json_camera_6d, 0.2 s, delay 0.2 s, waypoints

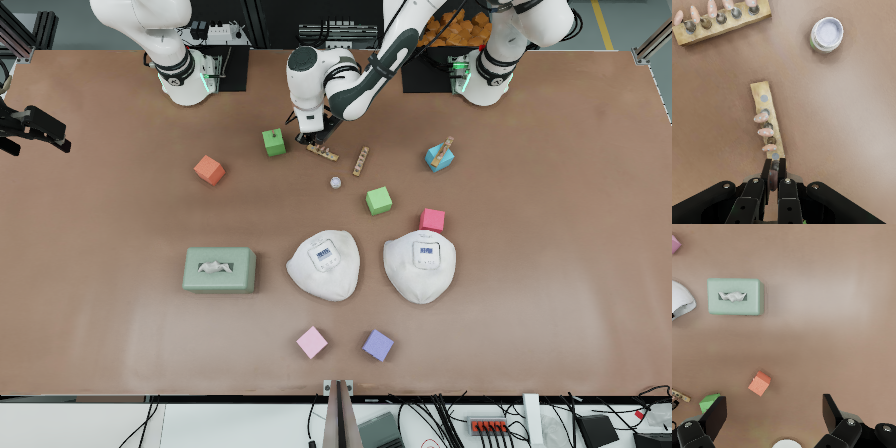R -517 -131 626, 4 29 96, -100 5 2, 89. L -75 -271 1147, 0 32 95, -61 75 -25, 10. Camera 1065, 0 -32 -95
{"right": {"position": [-0.517, -0.131, 0.626], "rotation": [0.043, 0.955, -0.293, -0.998, 0.052, 0.021], "gripper": 0.089}, "left": {"position": [-0.075, -0.271, 1.147], "rotation": [0.790, 0.580, -0.199, -0.613, 0.748, -0.253], "gripper": 0.010}}

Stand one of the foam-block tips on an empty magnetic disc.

{"right": {"position": [-0.517, -0.131, 0.626], "rotation": [0.043, 0.955, -0.293, -0.998, 0.052, 0.021], "gripper": 0.089}, "left": {"position": [-0.071, -0.267, 1.157], "rotation": [0.787, 0.582, -0.204, -0.616, 0.745, -0.255], "gripper": 0.000}}
